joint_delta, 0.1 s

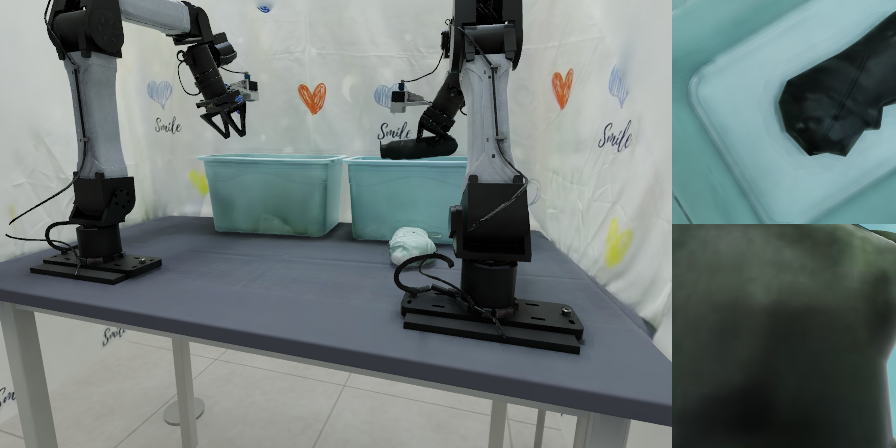R joints 7 121 124 -86 -27 -86, 415 -177 195, 6 47 -88, 99 6 9, 69. L joints -2 91 95 -72 11 20, 353 264 236, 36 -21 -91, -42 -91 4, 66. Camera -478 -276 214, 93 31 -21, 32 -95 0

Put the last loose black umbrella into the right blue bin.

R493505390591430472459 L523481482520450382499
